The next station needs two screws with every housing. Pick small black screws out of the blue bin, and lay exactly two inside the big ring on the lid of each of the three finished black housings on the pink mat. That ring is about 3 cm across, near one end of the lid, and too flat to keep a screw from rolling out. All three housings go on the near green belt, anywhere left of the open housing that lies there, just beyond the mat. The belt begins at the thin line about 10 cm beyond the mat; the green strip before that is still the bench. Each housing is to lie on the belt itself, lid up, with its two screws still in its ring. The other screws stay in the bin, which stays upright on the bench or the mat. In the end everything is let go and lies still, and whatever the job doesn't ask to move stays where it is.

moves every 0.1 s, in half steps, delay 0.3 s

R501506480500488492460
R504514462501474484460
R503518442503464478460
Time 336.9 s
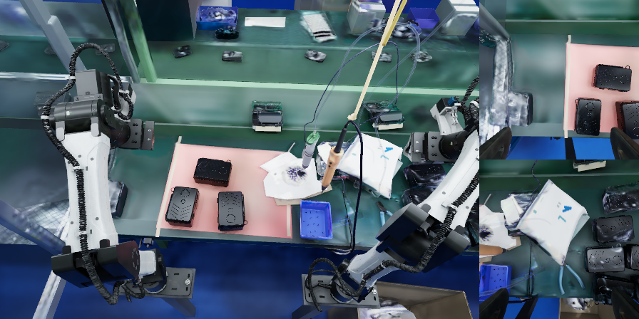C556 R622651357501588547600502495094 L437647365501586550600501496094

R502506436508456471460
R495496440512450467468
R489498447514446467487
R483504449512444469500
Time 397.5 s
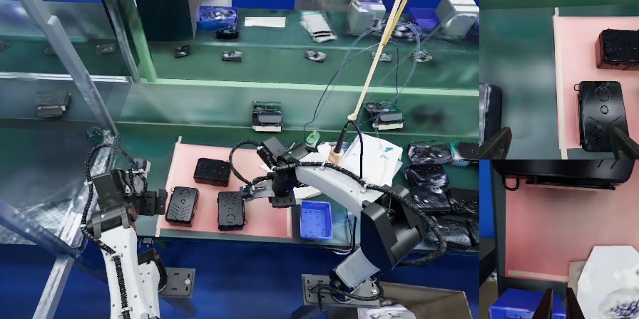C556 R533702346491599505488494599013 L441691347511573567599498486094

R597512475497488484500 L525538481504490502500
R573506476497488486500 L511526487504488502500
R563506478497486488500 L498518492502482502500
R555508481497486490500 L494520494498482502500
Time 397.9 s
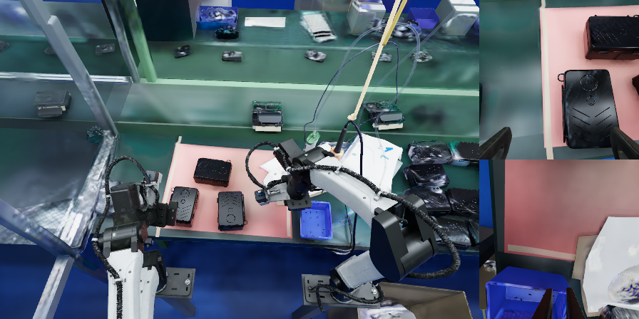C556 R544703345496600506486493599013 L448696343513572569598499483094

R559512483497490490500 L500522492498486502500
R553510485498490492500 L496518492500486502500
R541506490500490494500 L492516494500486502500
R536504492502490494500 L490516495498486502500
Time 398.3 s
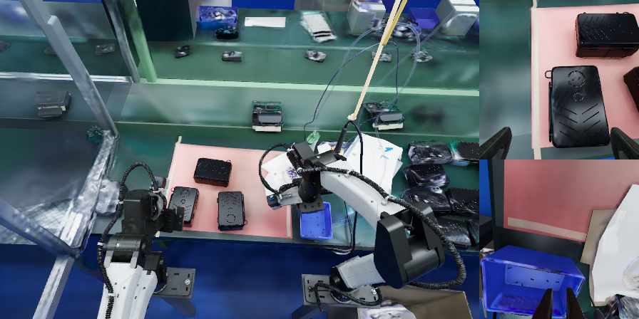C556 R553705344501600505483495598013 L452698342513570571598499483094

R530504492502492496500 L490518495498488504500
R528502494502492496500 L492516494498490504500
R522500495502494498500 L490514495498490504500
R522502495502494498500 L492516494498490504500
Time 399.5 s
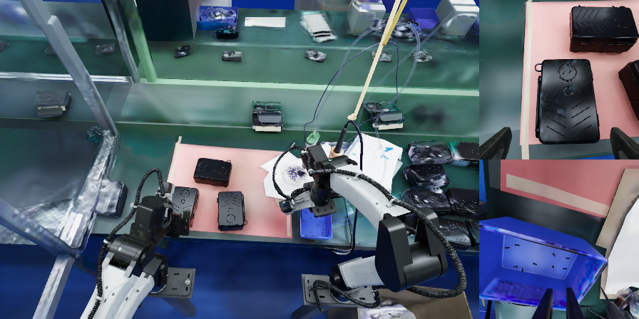C556 R562708343506600505479496598013 L456701339512569571599498485094

R506500494 L492506500
R504502496 L496502500
R502500496
hold
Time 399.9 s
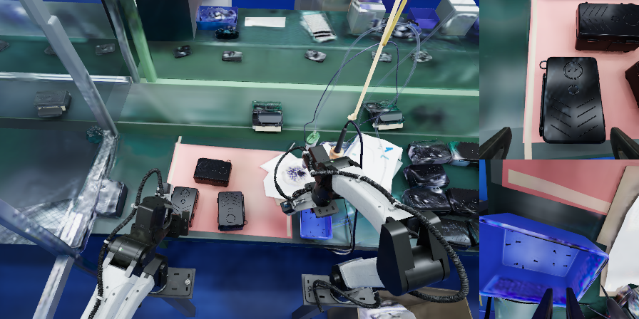C556 R563708343506600506477495597013 L454702339509570571599500488094

hold
hold
R498514496
R496530494
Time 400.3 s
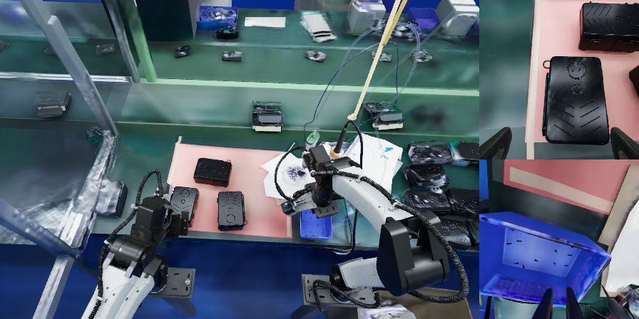C556 R563708342506600506477496597013 L454702339507570571599501489094

R494544496
R488548505
R485548511
R485552513
R485540513
R485524513
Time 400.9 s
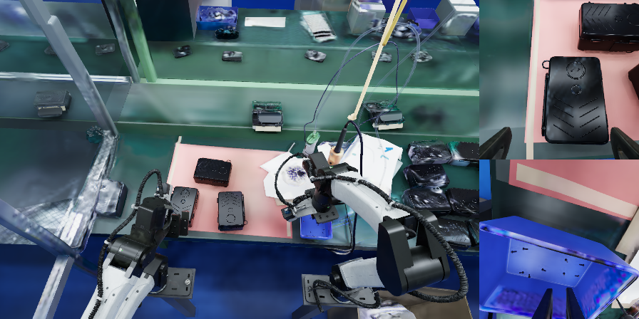C556 R564713340507600504477498597013 L454702339508570571599501489094

R487512515
R489510511
R488510507
R490510505 L504504502
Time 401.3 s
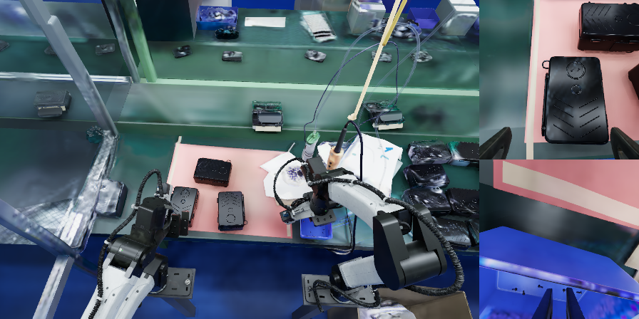C556 R564718340507600505477497597013 L454702339508570571599501489094

R492510502 L510508505
R496506502 L512512507
R498502500 L511512513
R498504500 L509510518
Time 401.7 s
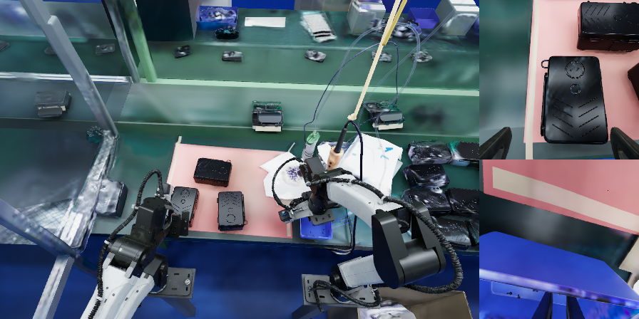C556 R563719341506600506477496597013 L454702339508570571599500488094

R498506500 L509506520504494498500
R500510500 L509502522504494498500
R500512498 L509502522506494498500
R500514500 L511502519506496500500
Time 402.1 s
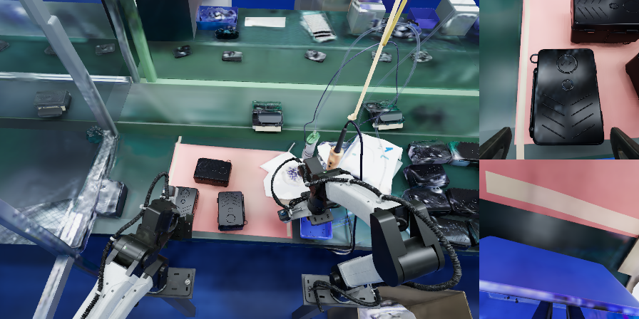C556 R562719341506600506478496597013 L457706339510571569599501486094

R500510500 L509500518506496500500
R500506502 L503496518506496500500
R500506500 L499494516506494498500
R500506500 L499494512504496500500
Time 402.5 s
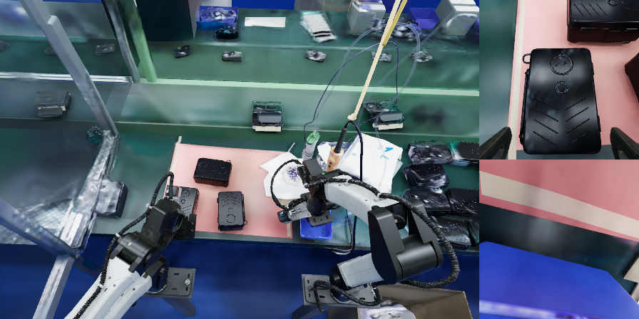C556 R562721341506600505478496597013 L459708340510572569599500485094

R500506500 L499494510
R500506500 L499492510
R502506498 L497492510
R500506498 L499494510
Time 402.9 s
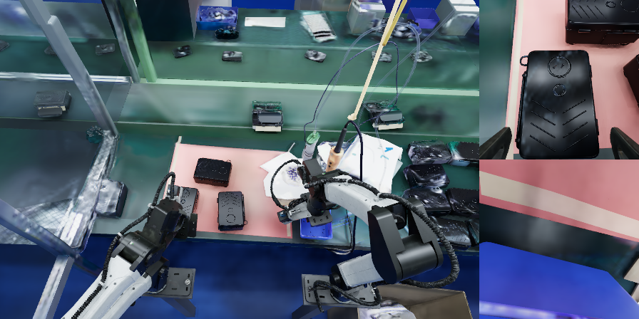C556 R562721341506600505478496597013 L459708340510571570599500485094

R500506498 L498492508
R502506498 L498494506
R502506498 L496494504
R500506498 L498496502
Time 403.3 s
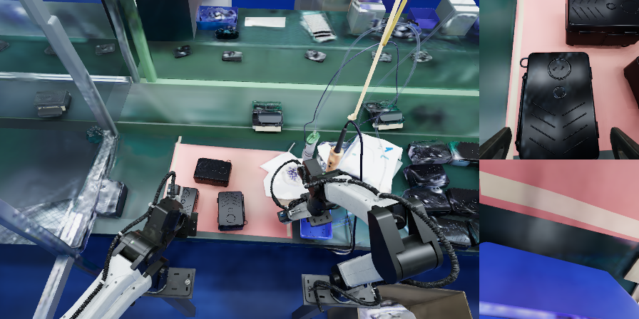C556 R562721341506600505478496597013 L459708341510571570599500486094

R500506498
R502506498
R502506498
R500506498
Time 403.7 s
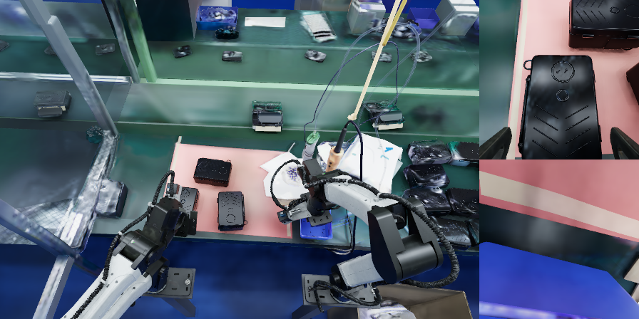C556 R562721341506600505478496597013 L459708342509570571599500488094

R500506498
R500506498
R500506498
R502506498
R502506498498500500495 L500506500
R502506498498500500495 L500514500500498498500
R500504502500500502494 L500524500
R500504504500500502495 L500530498
R498504506 L498538496
R498504506 L498534498
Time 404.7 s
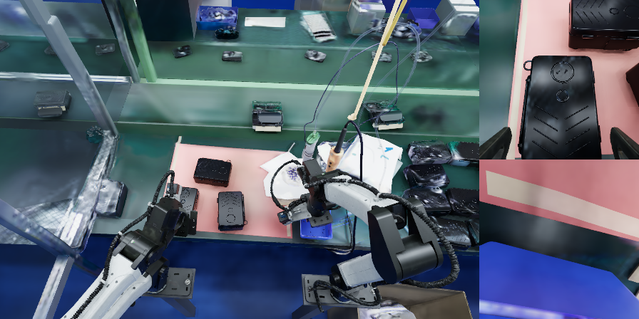C556 R563721340507600504478497597005 L459707342509570571599500488094

R498504506 L500526498
R498504506502500502504 L500524500
R498504506 L500526500
R498504506 L500526498
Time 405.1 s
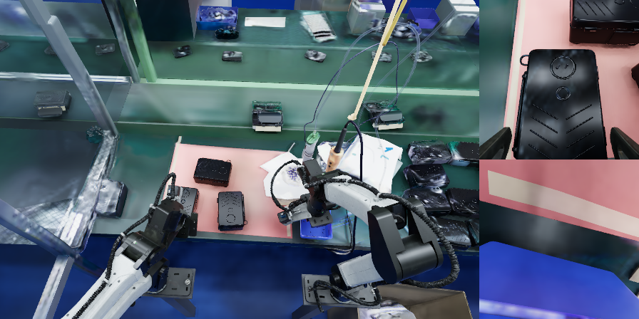C556 R563721340507600504478498597003 L459711342508570570599500488094

R498504506 L500522498
R498504506 L500516498
R498504506 L500514498
R498504506 L498514496
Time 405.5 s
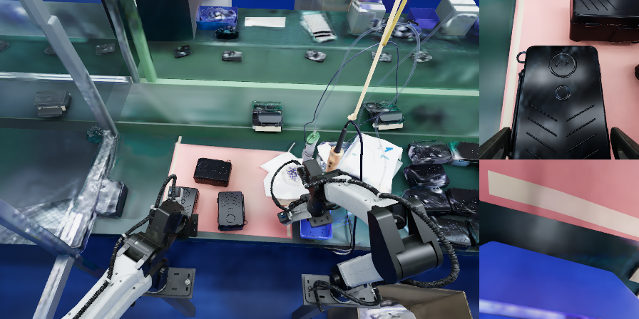C556 R563721340507600504478498597003 L459713342509570571599500488094

R498504506 L498516494
R498504506 L498512496
R498504506 L500506498
R498504506
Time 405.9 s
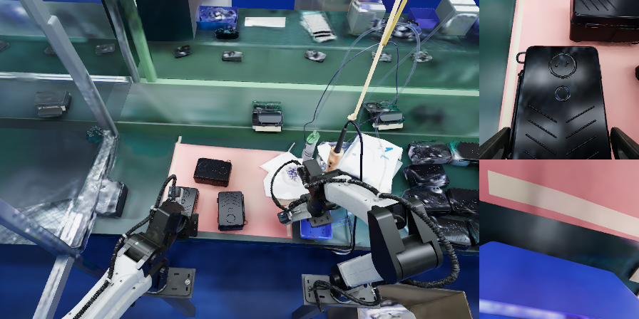C556 R563721340507600504478498597003 L459713342509570571599500488094

R498504506
R498504506
R498504506
R498504506
